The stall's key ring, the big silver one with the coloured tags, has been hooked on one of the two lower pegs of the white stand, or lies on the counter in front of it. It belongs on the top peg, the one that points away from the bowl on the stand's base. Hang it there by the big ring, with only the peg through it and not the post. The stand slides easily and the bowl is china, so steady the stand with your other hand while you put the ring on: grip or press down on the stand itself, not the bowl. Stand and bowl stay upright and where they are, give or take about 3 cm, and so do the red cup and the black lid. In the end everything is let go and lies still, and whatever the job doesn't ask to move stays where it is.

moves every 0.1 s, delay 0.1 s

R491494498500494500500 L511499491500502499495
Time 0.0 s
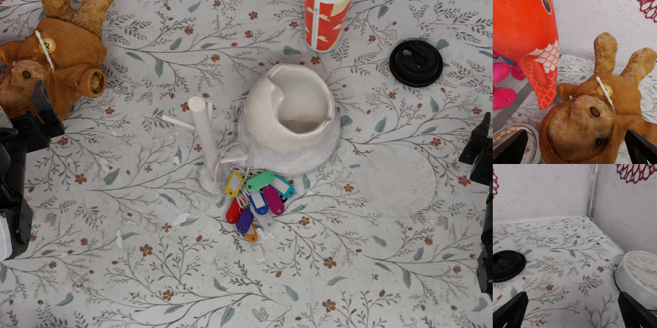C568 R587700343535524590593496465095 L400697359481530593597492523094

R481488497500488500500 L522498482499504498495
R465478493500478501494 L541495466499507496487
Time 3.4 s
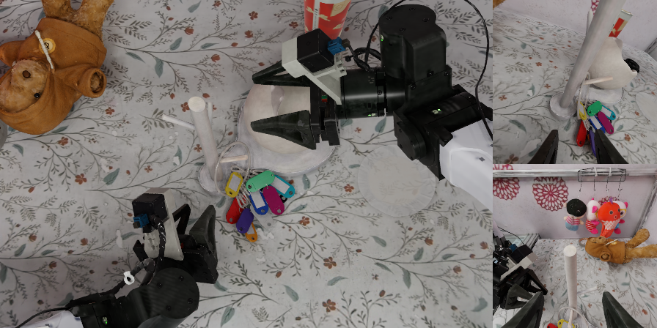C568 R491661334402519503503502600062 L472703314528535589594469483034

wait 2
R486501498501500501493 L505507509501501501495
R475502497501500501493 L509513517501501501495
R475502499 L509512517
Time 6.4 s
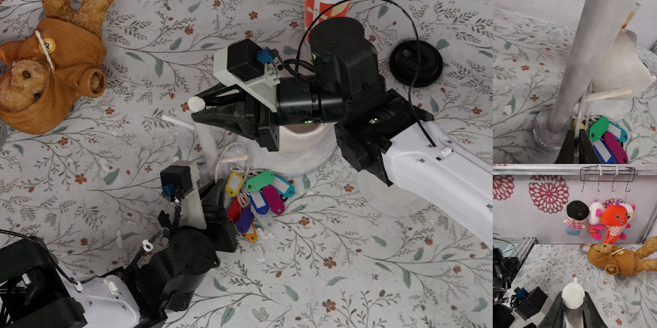C568 R473663333402518503503501600020 L478710326529534589594471481004

hold
hold
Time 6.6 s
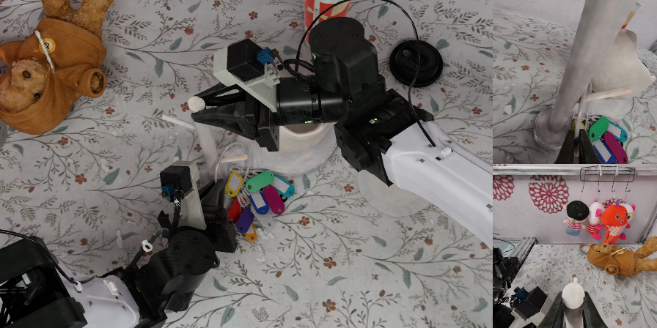C568 R473663333402518503503500600020 L478710326529534589594471481004

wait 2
R501502500 L501497498500498501497
R501503500 L503494497500497501497
R501503500 L506487495500493502497
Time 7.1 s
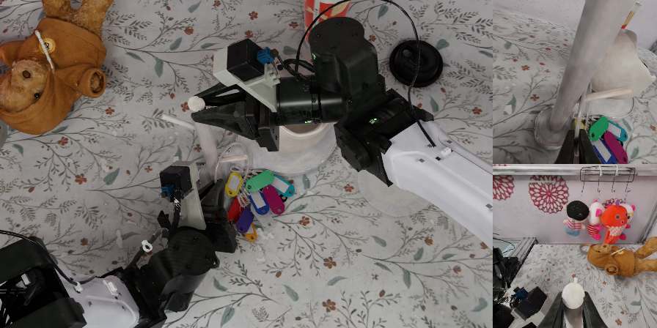C568 R473663333402518503503500600020 L478710326529534589594471481004

R501503500 L511480493501490502497
R501503500 L516474491502489502497
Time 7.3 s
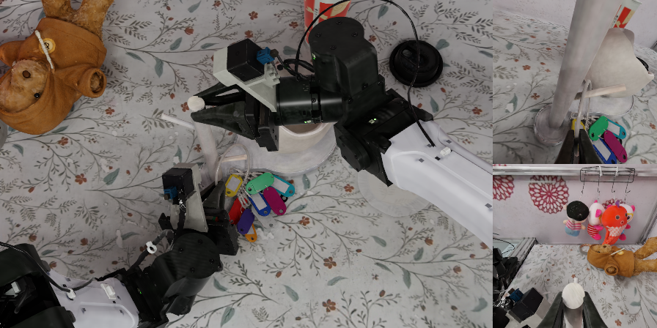C568 R473663333402518503503500600020 L479709325528535590594473481004

R501503499 L515472490502487503497
R501503499 L512472488502486504497
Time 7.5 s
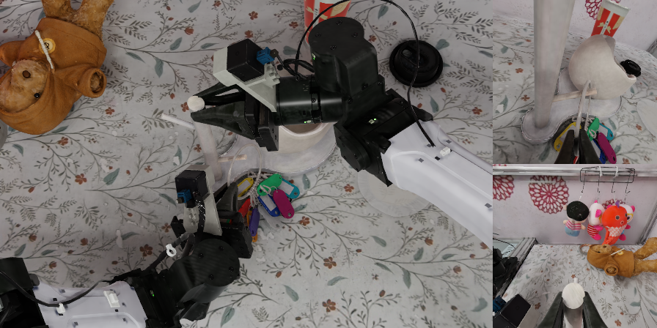C568 R473663334402518503503500600020 L484704323526534590595473483004

R501503499 L511471486502486505497
R501503499 L501467476504491508497
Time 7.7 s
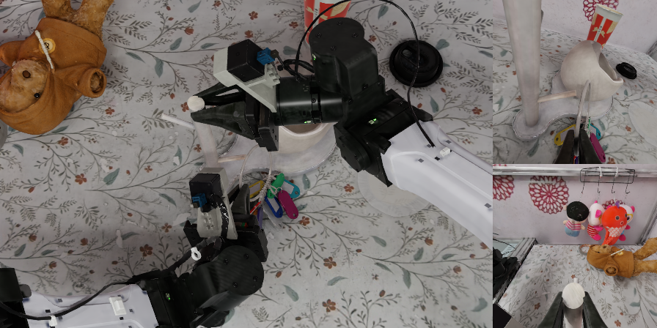C568 R473663334402517503503499600020 L488700320523534591596474486004

R501503499 L492464467506497512497
R501503499 L475461465508501516497
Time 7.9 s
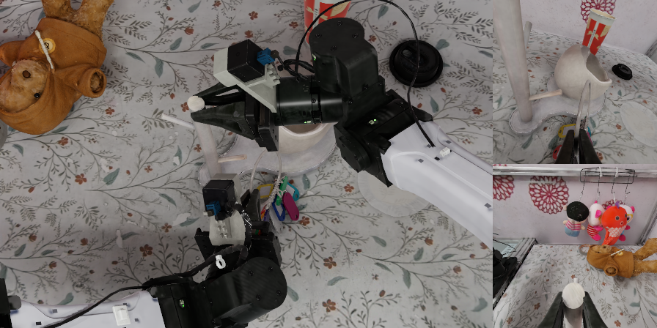C568 R473663334402517503503499600020 L491696316522534592596477486004

R501503499 L464460468509502517497
R501503499 L445464479510502520497
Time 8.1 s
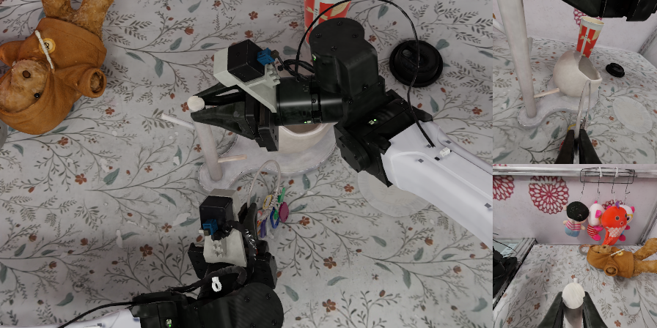C568 R473663334402517503503499600020 L489689309525531592596481481004

R501503499 L433470486511502523497
R501503499 L425476497510497522497
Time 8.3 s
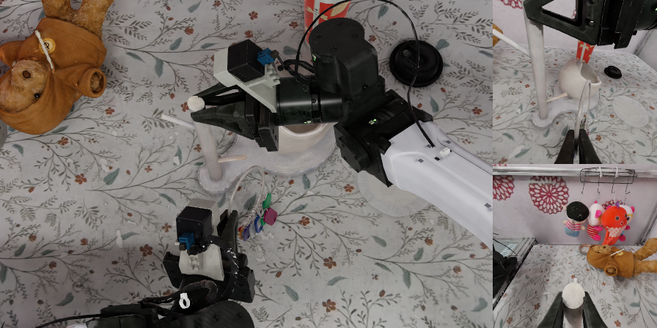C568 R473663334402517503503499600020 L481682306527529592596486476004

R501503499 L424479505508493520497
R501503499 L428484514506489519497
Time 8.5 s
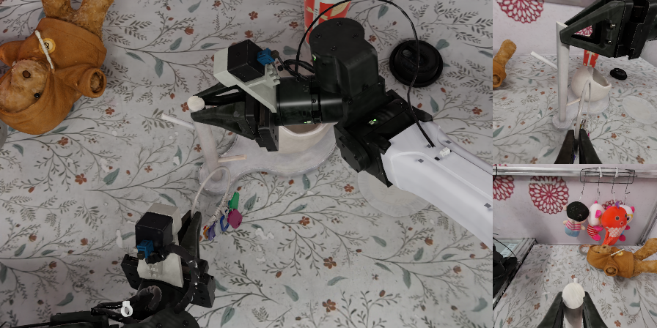C568 R473663334402517503503499600020 L471677305526525593596492475004

R500503499 L431488519504487518497
R500503499 L456494528501487516497
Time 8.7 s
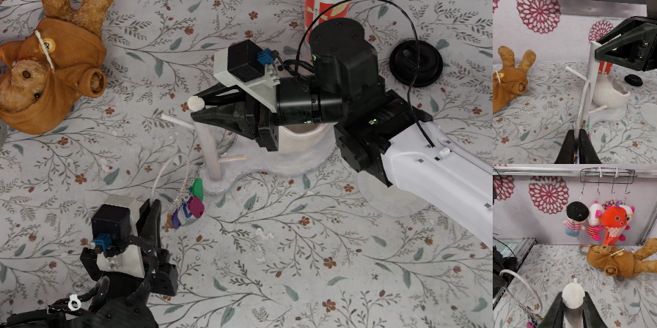C568 R473663334402517503503499600020 L458673308518522596598497482004

R500503499 L479499536499489513497
R501503499 L499500539498491509497
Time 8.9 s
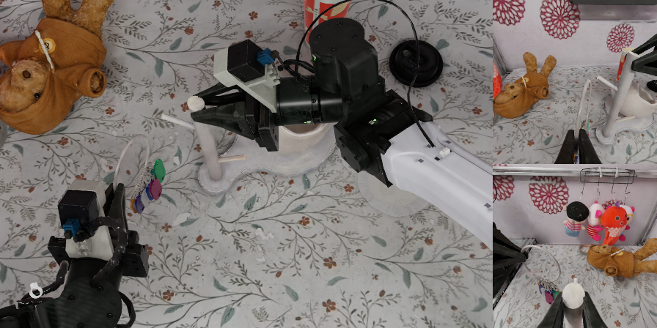C568 R473663334402517503503499600020 L450672313507522597600504492004

R501503499 L509491539500493502497
R501502500 L511480531504496496497
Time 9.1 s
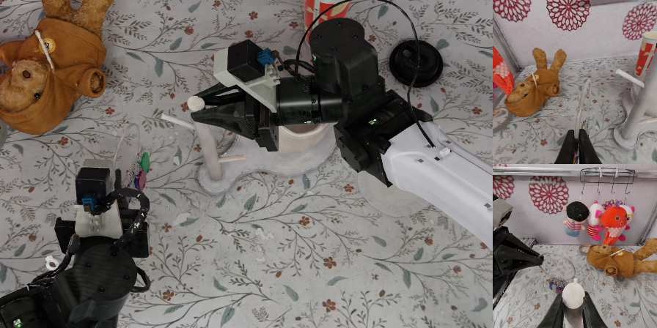C568 R473663333402517503503499600020 L448677319498527596599514498004

L511473524507497493497
L507473514507498492497
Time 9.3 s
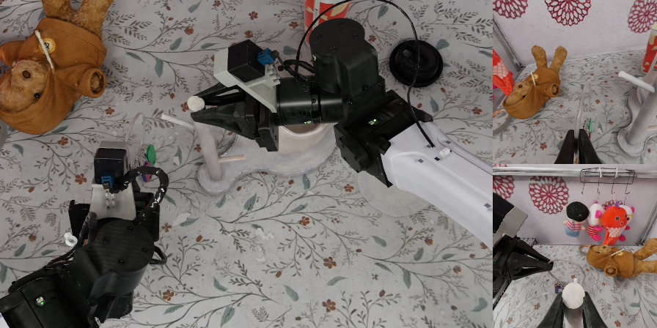C568 R473663333402517503503499600020 L450678324496529596599516499004

L506476509506498493497
L504480506505499495497
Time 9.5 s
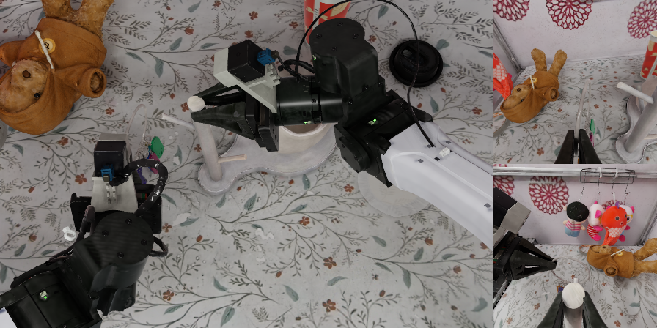C568 R473663333402517503503499600020 L451676325496528596599514500004

L502482505505498495497
L502484504504498496497
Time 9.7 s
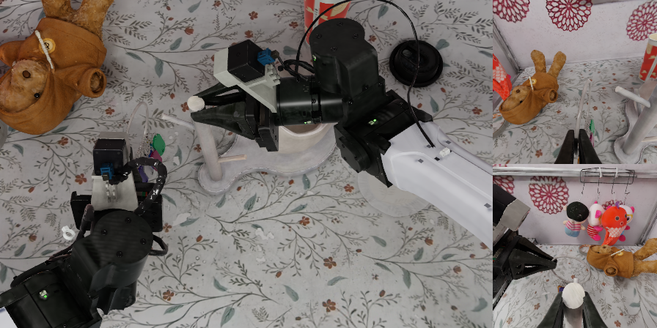C568 R473663333402517503503499600020 L451676325496527596599514500004

L502484504504498496497
L501486504503498497497
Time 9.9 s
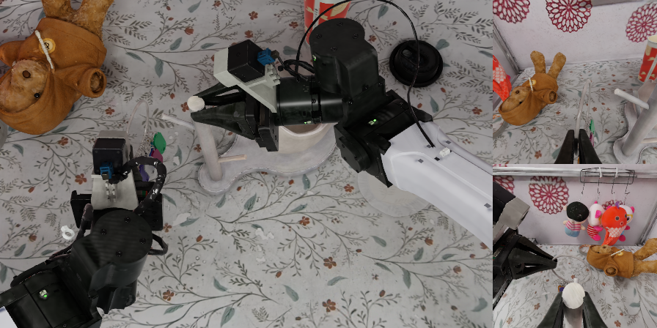C568 R473663333402517503503499600020 L451675326497526596599513500004

L500491502503498497497
L498496501
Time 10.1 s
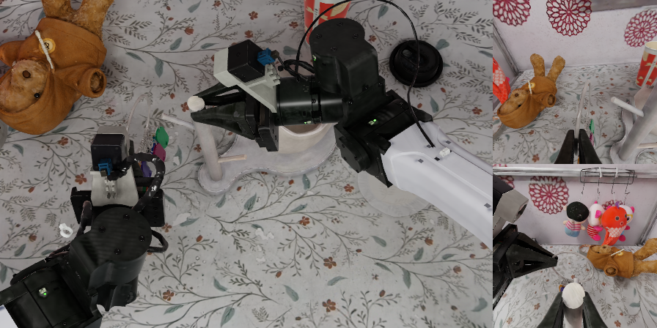C568 R473663333402517503503499600020 L452672326497525597599511500004

L498499500
L498501500
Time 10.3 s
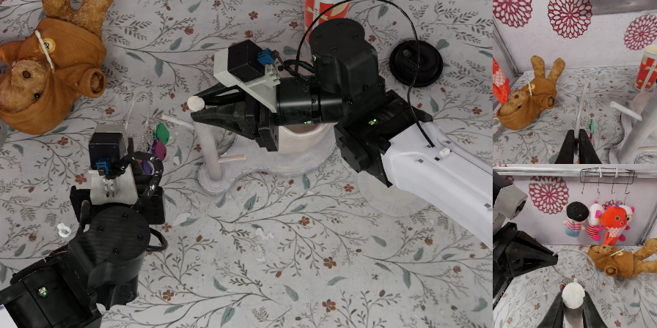C568 R473663333402517503503499600020 L452671327497524597600510501004

L498502500
hold
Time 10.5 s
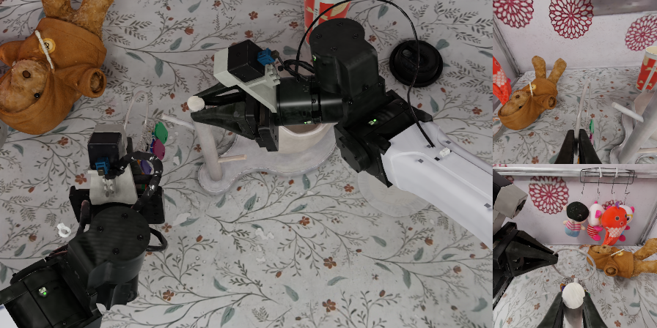C568 R473663333402517503503499600020 L452671327496524597600510502004

hold
hold
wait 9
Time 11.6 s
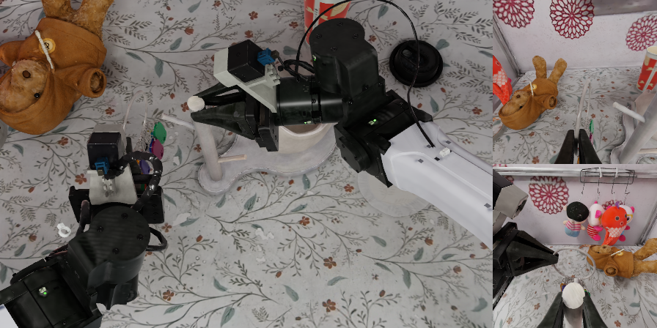C568 R473663333402517503503499600020 L451671327496524597600510502004

hold
hold
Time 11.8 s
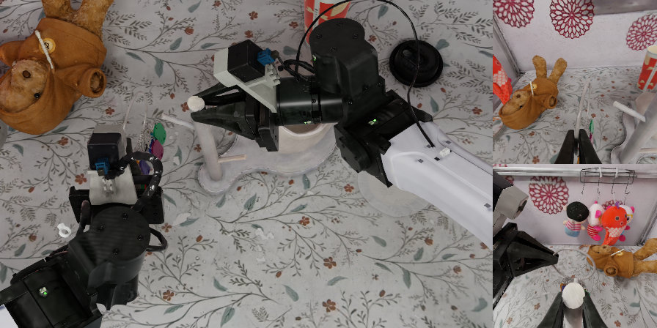C568 R473663333402517503503499600020 L451672327496524597599510502004

hold
L512501501
L523503502499501500497
L531504503
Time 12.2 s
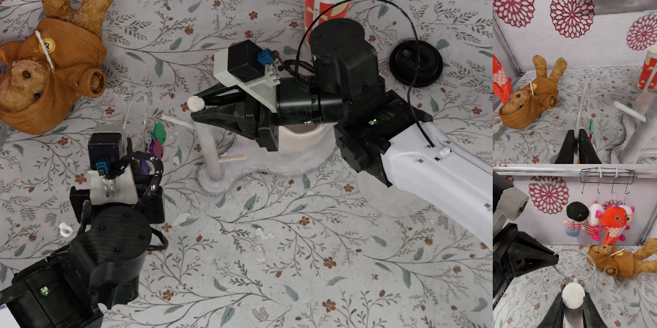C568 R473663333402517503503499600020 L452673327495524597599510502004

L534499504
L523492503502500496497
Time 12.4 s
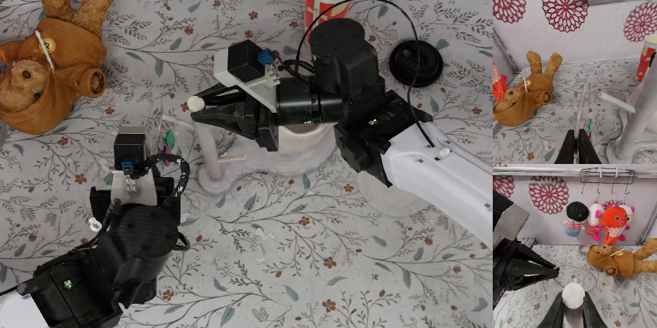C568 R473663333402517503503499600020 L457677327496527596599514500004

L518491502503499495497
L516495501503499496497
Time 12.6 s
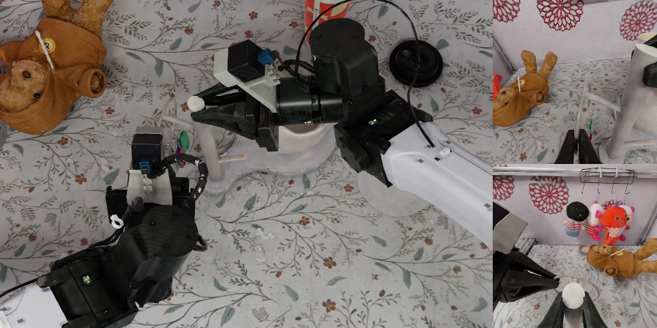C568 R473663333402517503503499600020 L460677327496527596599513500004

L515499500502499497497
L514500500502499498497
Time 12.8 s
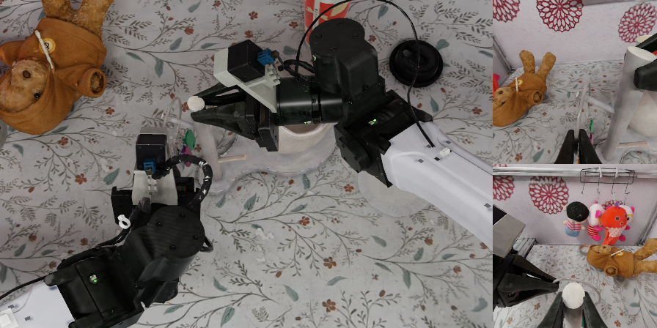C568 R473663333402517503503499600020 L462678327496527596599512500004

L511498500503499497497
L511497501503499497497
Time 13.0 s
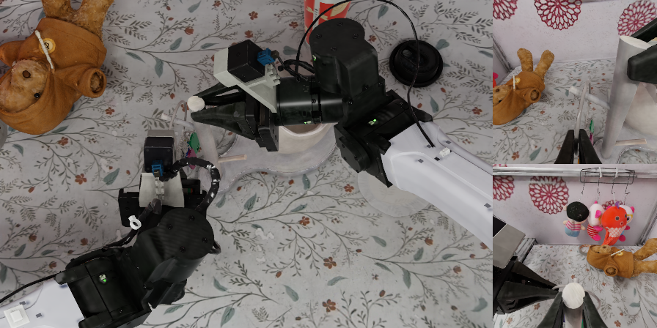C568 R473663333402517503503499600020 L464679327496527596599512500004

L510498500502500498497
L508500500
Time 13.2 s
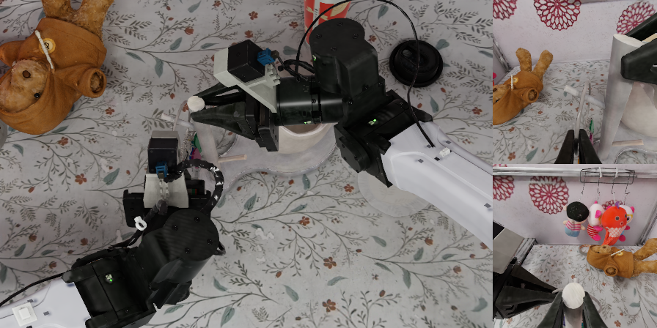C568 R473663333402517503503499600020 L465680327496526596599511501004

L508501500
L507504499
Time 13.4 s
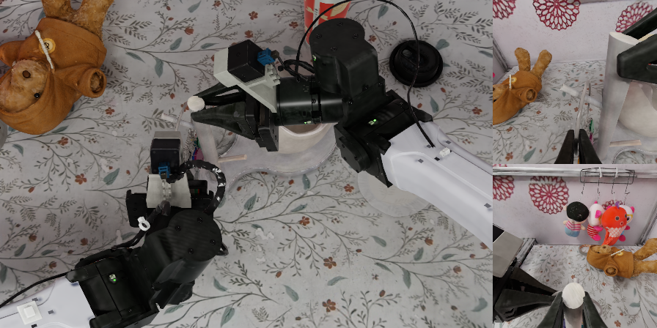C568 R473663333402517503503499600020 L466680328497526596599510501004

L506503499
L504501498
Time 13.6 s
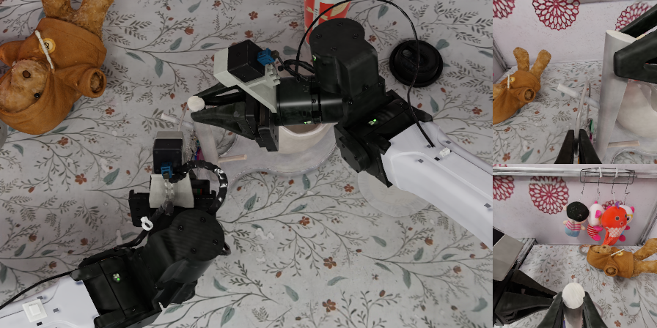C568 R473663333402517503503499600020 L467681328497526597600510501004

L502501498
L502501498
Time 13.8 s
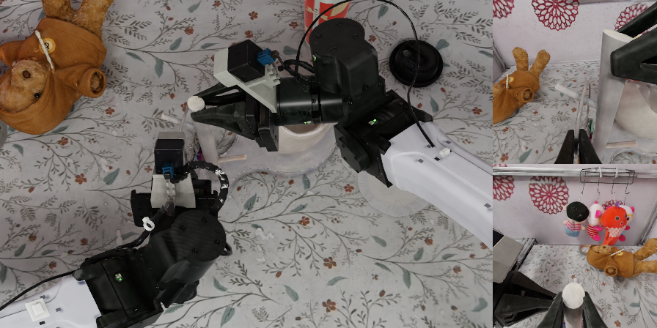C568 R473663333402517503503499600020 L467681328497525597600509501004

L502501498
L501502497
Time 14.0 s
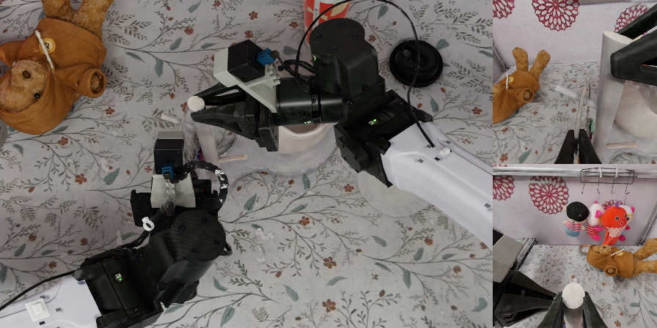C568 R473663333402517503503499600020 L467681328497525597600509501004

L501502498
L500502499
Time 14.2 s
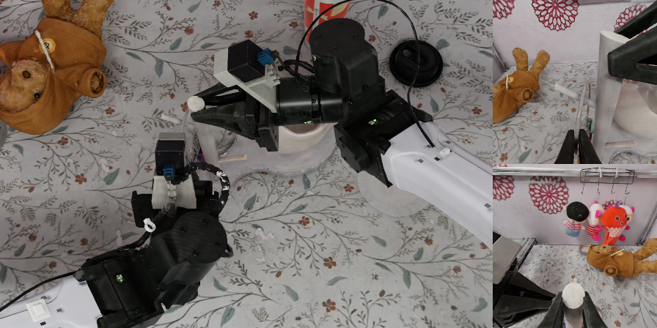C568 R473663333402517503503499600020 L467681328497525597600509501004

hold
hold
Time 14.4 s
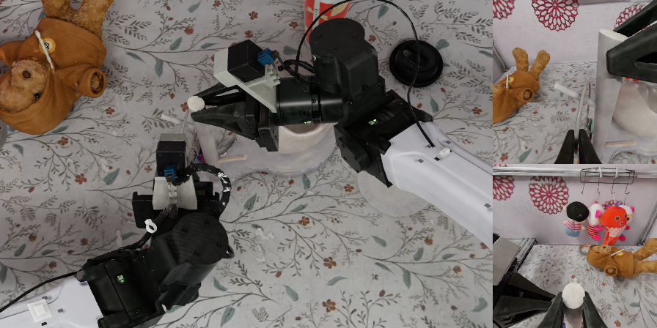C568 R473663333402517503503499600020 L467681327497525597600510501004

hold
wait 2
L499500500500500500514
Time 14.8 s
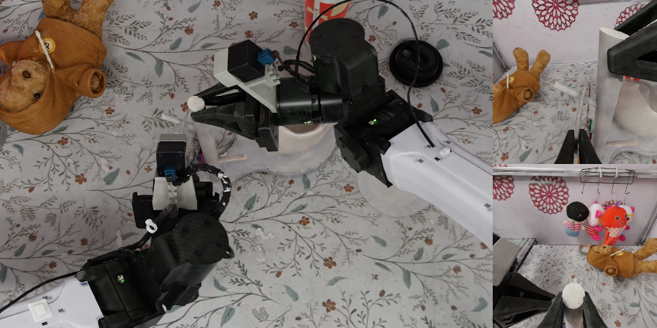C568 R473663333402517503503499600020 L467681327497525597599510501004

L498500500500500500513
L498498492500500500511
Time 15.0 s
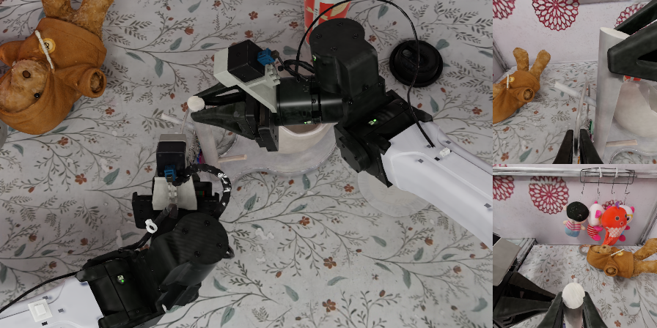C568 R473663333402517503503499600020 L467681327497525597600510501011

L498497485
R500501499499500499515 L488492474499504501510
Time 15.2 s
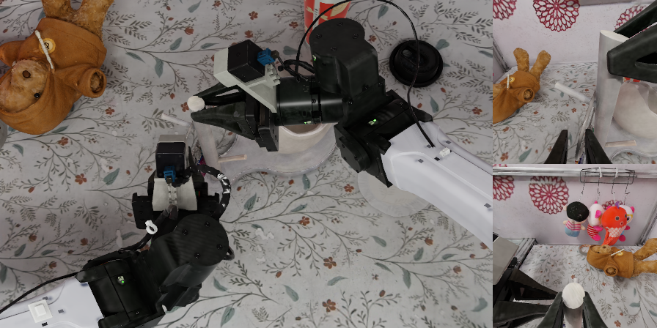C568 R473663333402517503503499600020 L467680327497524597600509501016

R500501499499500499515 L475489467499508502509
R505496500501500501516 L462488467498512503515
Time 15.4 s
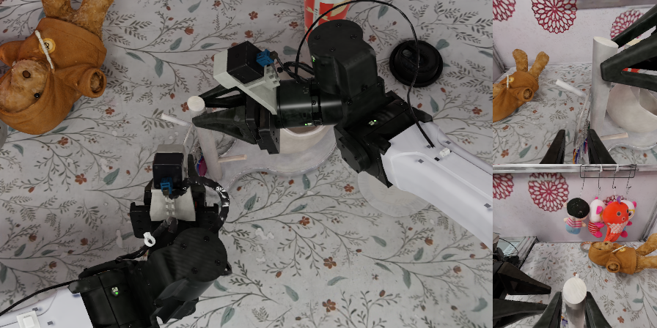C568 R473666333402521502503504600030 L466678322500523597600507498023

R509483504506500504507 L458489471498516505511
R522478503507500505515 L469498479496516508510
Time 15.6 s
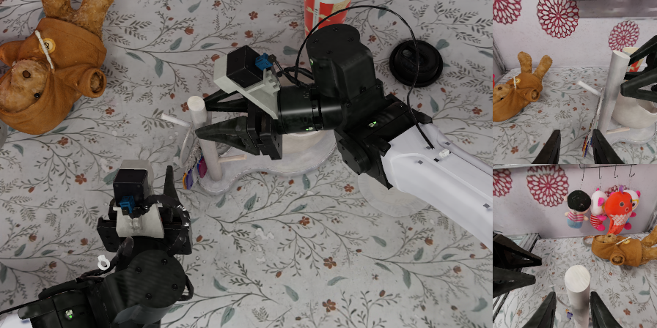C568 R474669332403523501503508600039 L459673317505520598600501494032

R533473503508499506512 L481508486495514511500
R540468501509499506512 L496516492493511513500
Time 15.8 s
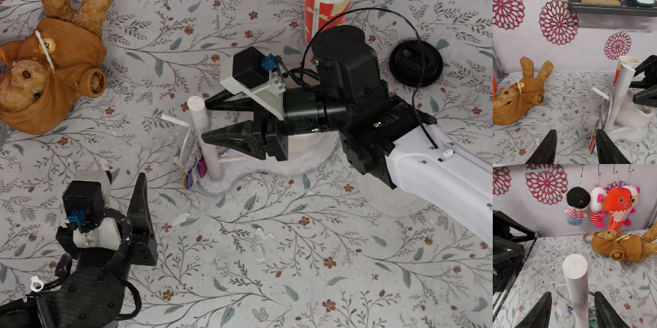C568 R478670333403524502504509599049 L452668314511517598599498489038

R539466499510497507507 L502520495493509513500
R528471496509496506506 L503515497494507510500
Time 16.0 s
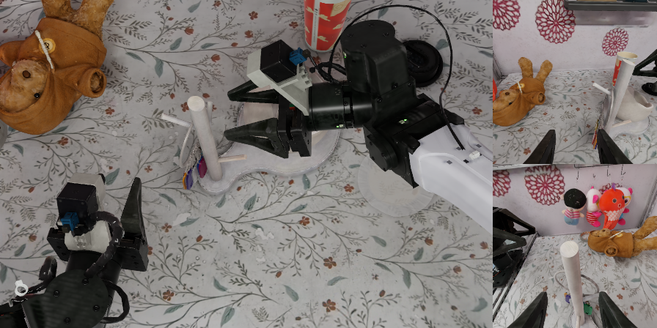C568 R485667333403523504506508599056 L452670313514519597599502485039

R519476496508496505500 L502511498496505507500
R509480496507496504500 L501509498497504505500
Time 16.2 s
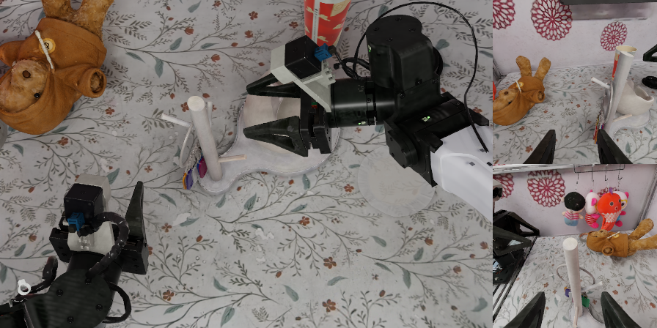C568 R490665333402522504506508600059 L452671313515521596599505483039

R504481496507497504500 L501507499497504504500
R502481498508498505500 L501506499498503503500
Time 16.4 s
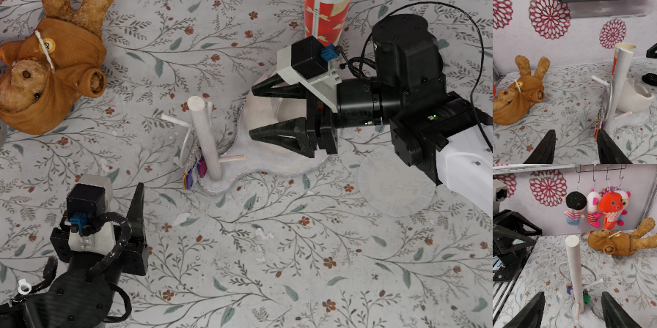C568 R491666333403522503505509600060 L452672313516523596598506482039

R501480499509498505500 L501504499499502502500
R501479500509498505500 L501502499
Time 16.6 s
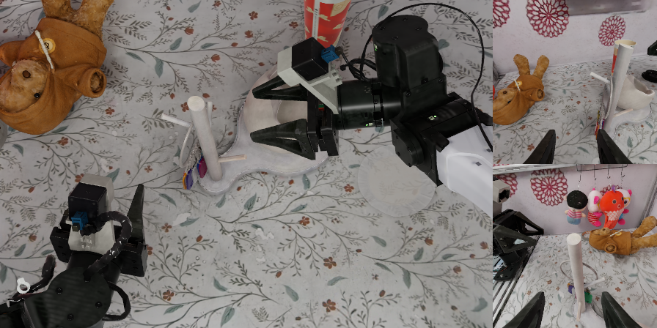C568 R491666332403522502504509599060 L452673313517524596598508481039

R500477501510498505500
R500478501509499505500
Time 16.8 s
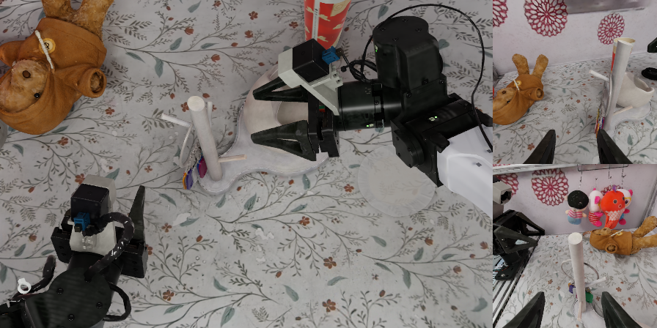C568 R491666332402522502504509600060 L452673313517524595598509480039

R499482502508499504500
R499487503505500503500
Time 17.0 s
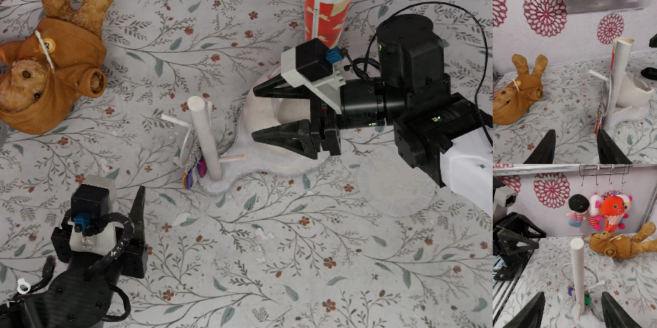C568 R491663332402520502503505600060 L452673313518524595598509480039

R499493503
R499496502
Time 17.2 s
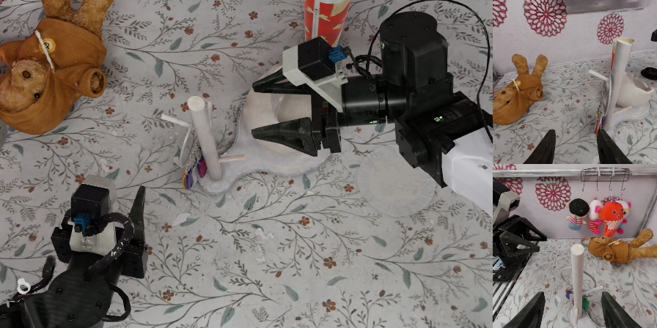C568 R491661332402518502502502600060 L452673313518524595598509480039

R500499502
hold
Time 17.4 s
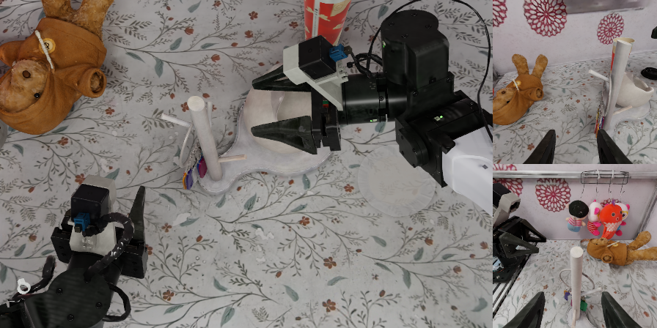C568 R491660332402518502502500600060 L452673312518524595598509480039

hold
hold
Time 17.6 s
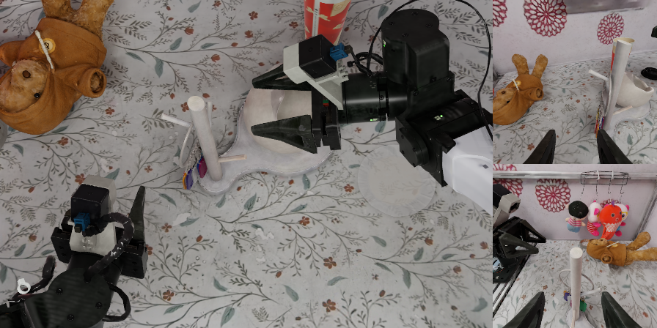C568 R491660332402518502502500600060 L452673312518524595598509480039

hold
hold
